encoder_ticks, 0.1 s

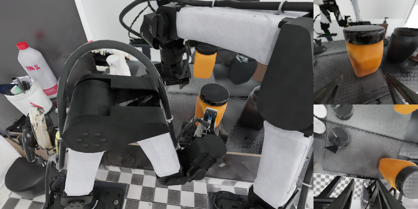R joints 42 107 100 -72 13 30, 319 4 180, 29 -4 -96, 18 -98 9, 46. L joints -74 115 36 59 -55 -15, 243 -112 87, 94 -28 -19, -29 -96 -3, 91. Camera -105 -2 539, 69 10 -72, 10 -99 -4
2522,3267,3185,1228,2197,2384,46,1204,3355,2457,2714,1418,1879,91

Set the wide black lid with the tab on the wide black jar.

2565,3301,3168,1303,2232,2254,46,1204,3355,2457,2714,1418,1879,92
